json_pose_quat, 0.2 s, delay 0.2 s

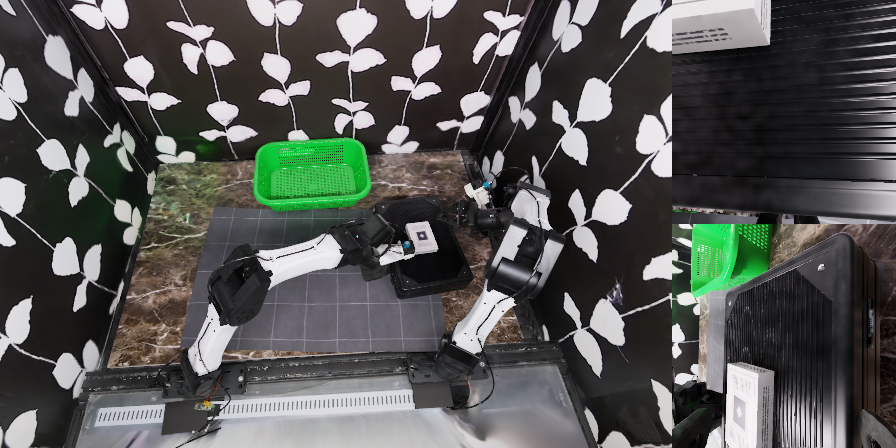R 350 -360 142, 35 72 -59, 5 -65 -76, 93. L 257 -171 84, 15 -51 -85, -99 -11 -11, 9. Camera -167 -14 979, 54 -3 -84, -6 -100 0
{"right": {"position": [0.350, -0.360, 0.142], "rotation": [0.417, -0.891, 0.052, -0.173], "gripper": 0.093}, "left": {"position": [0.257, -0.171, 0.084], "rotation": [0.141, 0.706, -0.653, 0.235], "gripper": 0.009}}

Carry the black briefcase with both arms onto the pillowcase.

{"right": {"position": [0.324, -0.281, 0.166], "rotation": [0.511, -0.846, 0.078, -0.133]}, "left": {"position": [0.258, -0.156, 0.149], "rotation": [0.134, 0.703, -0.655, 0.243], "gripper": 0.000}}
